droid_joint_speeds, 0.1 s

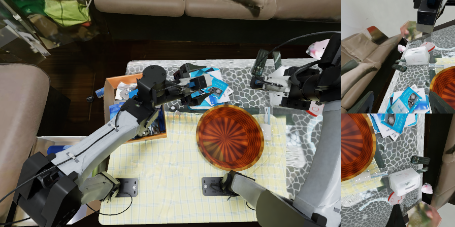R joints -22 79 95 -78 -1 -100, 284 -338 305, 45 -16 -88, 87 -16 47, 0. L joints -35 87 57 24 33 29, 321 -116 298, 36 -93 -10, -86 -28 -43, 78. Camera 54 1 736, 34 -1 -94, -1 -100 1

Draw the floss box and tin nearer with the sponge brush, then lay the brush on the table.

[0.26, -0.18, -0.15, 0.03, -0.01, -0.14, 1.00, -0.19, 0.03, -0.15, 0.40, 0.07, 0.05, 0.15]
